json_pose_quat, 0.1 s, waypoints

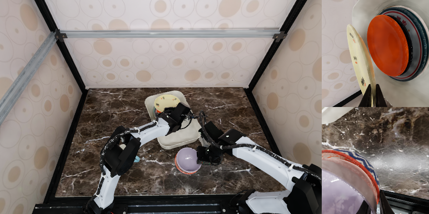R 185 -121 112, 2 30 -95, -5 -95 -30, 13. L 454 7 133, 81 8 -58, -58 -3 -81, 7. Camera -116 67 894, 62 -2 -78, -2 -100 1
{"right": {"position": [0.185, -0.121, 0.112], "rotation": [0.154, -0.988, 0.028, -0.004], "gripper": 0.013}, "left": {"position": [0.454, 0.007, 0.133], "rotation": [0.343, -0.650, 0.607, -0.304], "gripper": 0.007}}

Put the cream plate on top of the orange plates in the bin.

{"right": {"position": [0.185, -0.122, 0.111], "rotation": [0.152, -0.988, 0.026, -0.005], "gripper": 0.000}, "left": {"position": [0.453, -0.004, 0.147], "rotation": [0.355, -0.658, 0.585, -0.314], "gripper": 0.000}}
